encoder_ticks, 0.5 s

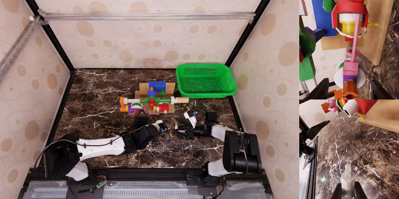R joints -1 87 29 -19 -71 -35, 235 -173 76, 19 93 -32, 68 -36 -64, 15. L joints -66 91 49 0 -56 52, 282 24 149, 93 -3 -37, -37 -1 -93, 60. Camera -89 -15 912, 53 0 -85, 0 -100 0
2035,3040,2380,1827,1246,1655,15,1296,3082,2600,2050,1408,2643,60

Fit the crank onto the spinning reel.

2035,3040,2380,1827,1246,1655,0,1295,3082,2603,2050,1408,2648,60
